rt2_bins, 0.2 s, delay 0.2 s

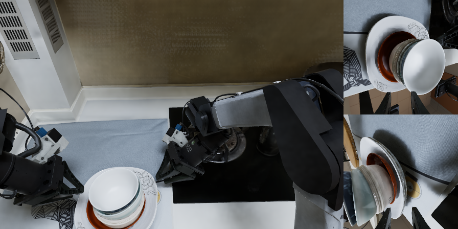R 278 10 58, -21 71 -67, 16 -65 -74, 29. L 203 197 130, 22 -50 -84, 2 -86 52, 29. Camera -64 -11 569, 75 0 -66, -2 -100 -2

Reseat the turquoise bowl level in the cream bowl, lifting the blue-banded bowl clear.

0 128 128 128 128 128 128 174 129 126 128 133 129 125 175
